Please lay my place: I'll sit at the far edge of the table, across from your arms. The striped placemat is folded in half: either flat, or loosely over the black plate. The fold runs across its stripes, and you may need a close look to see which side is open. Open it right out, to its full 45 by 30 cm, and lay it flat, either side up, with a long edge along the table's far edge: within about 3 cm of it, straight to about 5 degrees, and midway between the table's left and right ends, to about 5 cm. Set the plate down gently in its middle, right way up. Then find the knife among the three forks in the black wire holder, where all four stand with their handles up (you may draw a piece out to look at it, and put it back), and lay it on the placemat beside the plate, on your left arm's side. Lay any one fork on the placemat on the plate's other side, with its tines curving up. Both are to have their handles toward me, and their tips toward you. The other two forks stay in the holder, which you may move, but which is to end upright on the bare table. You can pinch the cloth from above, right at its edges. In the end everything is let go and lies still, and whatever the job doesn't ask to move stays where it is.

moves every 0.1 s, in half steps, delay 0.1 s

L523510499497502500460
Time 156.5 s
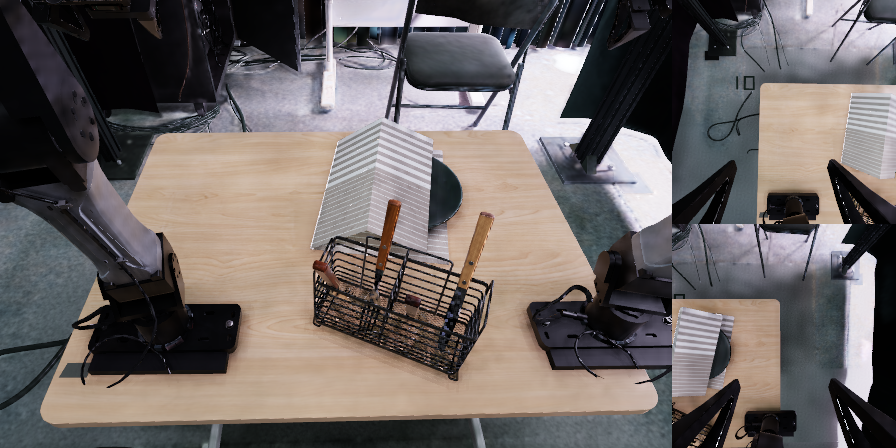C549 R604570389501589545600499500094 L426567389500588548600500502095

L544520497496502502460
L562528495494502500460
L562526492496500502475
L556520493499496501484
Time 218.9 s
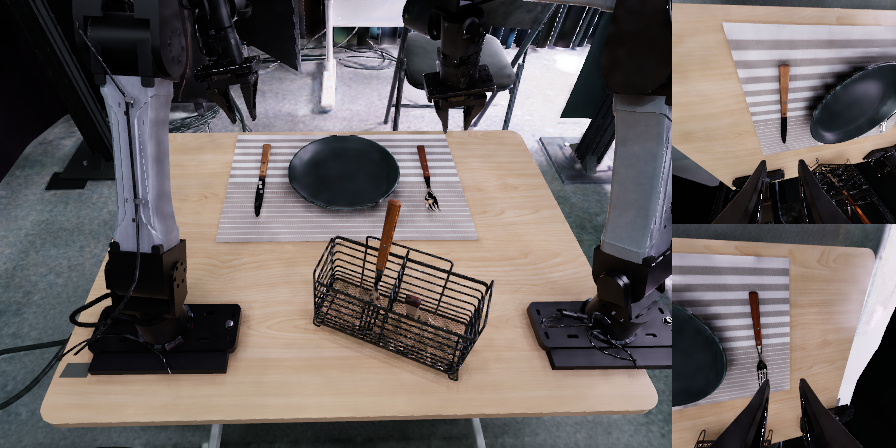C549 R551614400518598505598483498033 L457613407517596476598482499034

R500496503
hold
hold
hold
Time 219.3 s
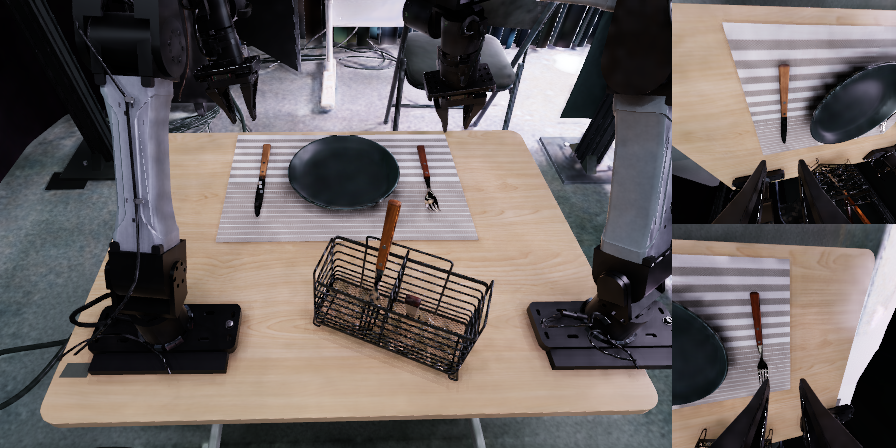C549 R551614400517598506599483498033 L457613407517596476598482499034

hold
hold
hold
hold
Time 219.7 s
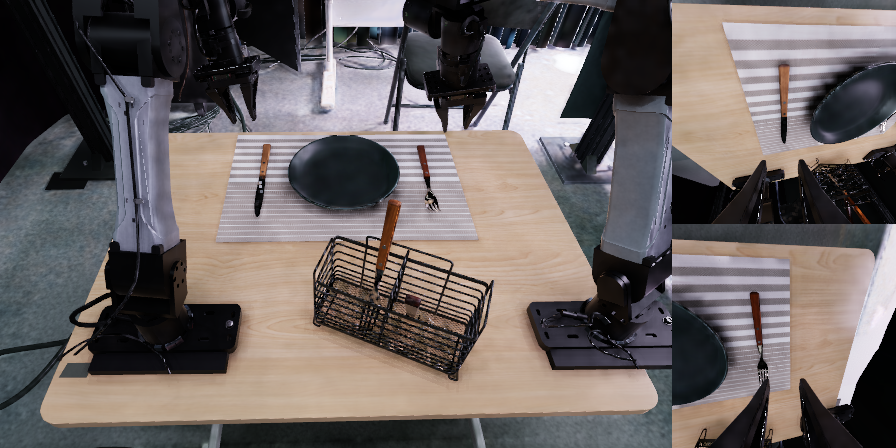C549 R551614400517598506599483498033 L457613407517596476598482499034

hold
hold
hold
hold
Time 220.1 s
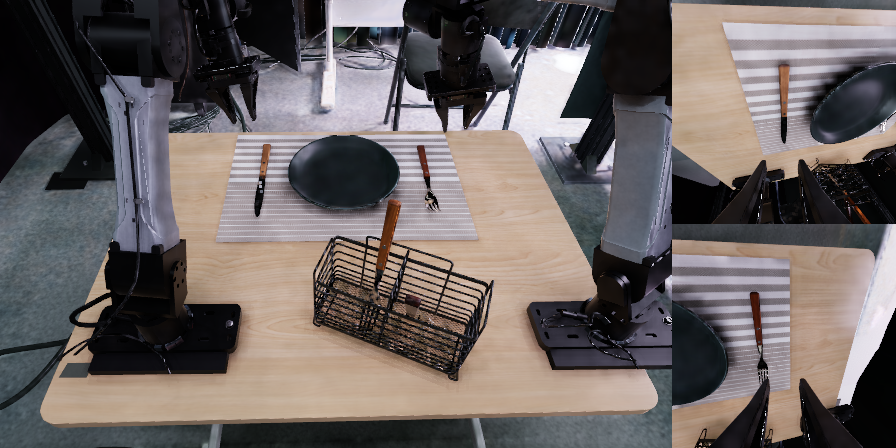C549 R551613400517598506599483498033 L457613407517596476598482499034

hold
hold
hold
hold
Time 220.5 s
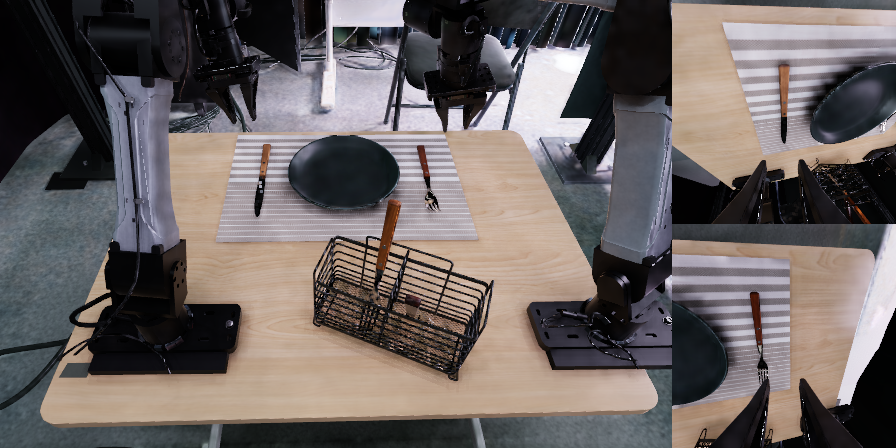C549 R551613400517598506599483498033 L457613407517596476598482499034

done
